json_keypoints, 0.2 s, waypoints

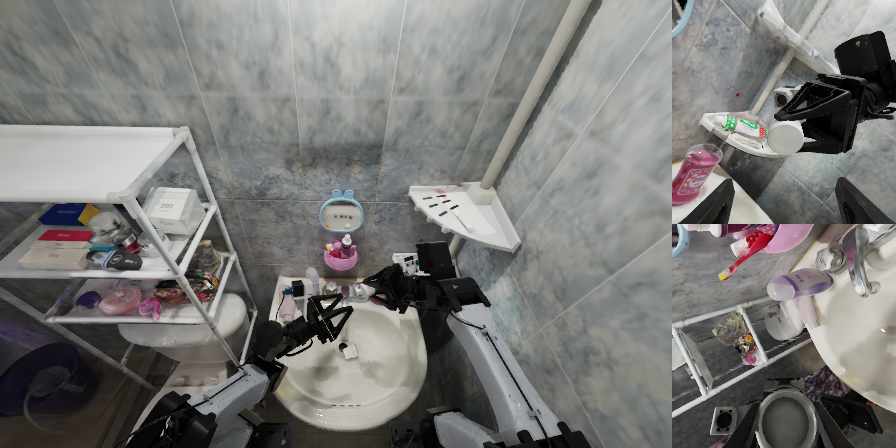R 279 -73 277, 37 73 -58, -43 -42 -80, 37. L 244 -3 261, 47 -86 19, -78 -30 55, 72. Camera -79 28 867, 71 -2 -71, -1 -100 2
{"right": {"points": [235.1, -161.0, 346.6, 291.5, -61.5, 300.3, 266.8, -85.4, 254.3]}, "left": {"points": [186.9, 99.8, 238.0, 208.2, -17.3, 286.6, 279.6, 10.8, 235.7]}}

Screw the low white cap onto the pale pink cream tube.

{"right": {"points": [233.8, -161.0, 348.0, 282.6, -69.3, 287.2, 274.1, -77.6, 271.1]}, "left": {"points": [186.7, 100.0, 237.7, 208.1, -17.0, 286.3, 279.3, 11.0, 235.6]}}
